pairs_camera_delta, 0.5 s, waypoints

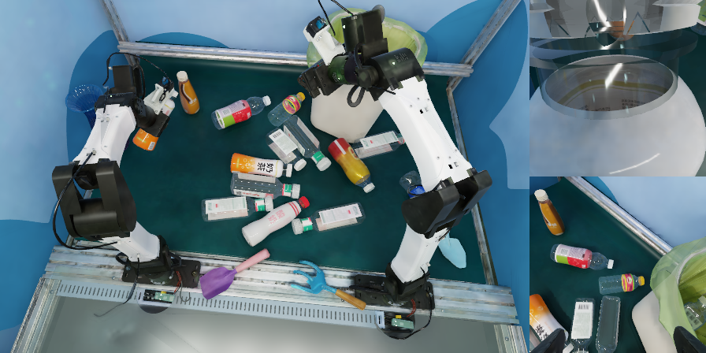R 121 -251 764, -41 -27 87, 78 -61 18, 83. L -306 -160 918, 0 -6 100, 85 52 3, 47. Camera 890, 1 -46 -89

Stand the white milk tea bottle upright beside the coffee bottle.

R: position x=-40 y=+49 z=+31 rotation rx=-9.9 ry=-0.9 rz=-15.1 grip=-3 | L: position x=-10 y=-67 z=-10 rotation rx=+21.1 ry=+2.1 rz=-10.1 grip=-15
